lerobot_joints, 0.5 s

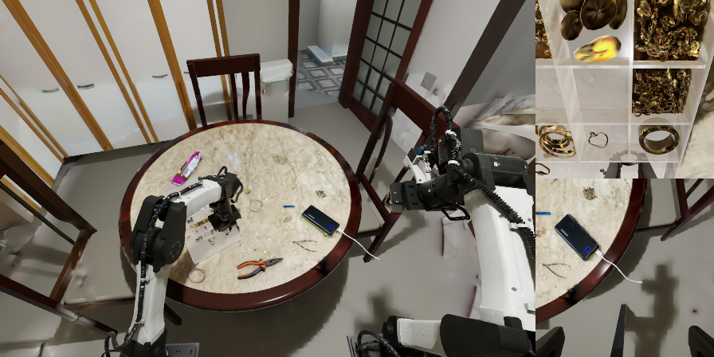R joints -13 76 97 -85 -7 -11, 269 -351 310, 46 2 -89, 0 -100 -2, 94. L joints -22 128 97 -60 1 -51, 391 153 17, -1 0 -100, 50 -87 0, 13. Camera -96 6 799, 69 -1 -72, -4 -100 -2
{"right_j1.pos": -13.0, "right_j2.pos": 76.0, "right_j3.pos": 97.2, "right_j4.pos": -84.5, "right_j5.pos": -7.0, "right_j6.pos": -11.2, "right_grip.pos": 100, "left_j1.pos": -21.8, "left_j2.pos": 127.9, "left_j3.pos": 97.1, "left_j4.pos": -59.7, "left_j5.pos": 0.6, "left_j6.pos": -51.5, "left_grip.pos": 14}

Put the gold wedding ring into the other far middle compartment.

{"right_j1.pos": -13.0, "right_j2.pos": 76.0, "right_j3.pos": 97.2, "right_j4.pos": -84.5, "right_j5.pos": -7.0, "right_j6.pos": -11.2, "right_grip.pos": 100, "left_j1.pos": -19.6, "left_j2.pos": 125.7, "left_j3.pos": 108.2, "left_j4.pos": -74.4, "left_j5.pos": 0.2, "left_j6.pos": -46.7, "left_grip.pos": 11}
